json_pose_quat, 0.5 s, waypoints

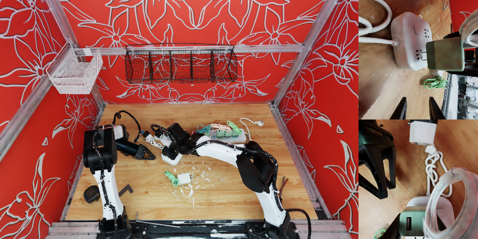R 345 134 89, 34 52 -78, 85 -53 2, 41. L 322 208 52, -14 -86 -50, -38 -42 83, 30. Camera -134 63 880, 65 1 -76, -1 -100 -1
{"right": {"position": [0.345, 0.134, 0.089], "rotation": [0.153, -0.824, -0.460, -0.292], "gripper": 0.041}, "left": {"position": [0.322, 0.208, 0.052], "rotation": [0.500, 0.840, -0.206, 0.037], "gripper": 0.030}}

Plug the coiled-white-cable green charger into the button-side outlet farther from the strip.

{"right": {"position": [0.346, 0.134, 0.082], "rotation": [0.167, -0.816, -0.464, -0.300], "gripper": 0.000}}
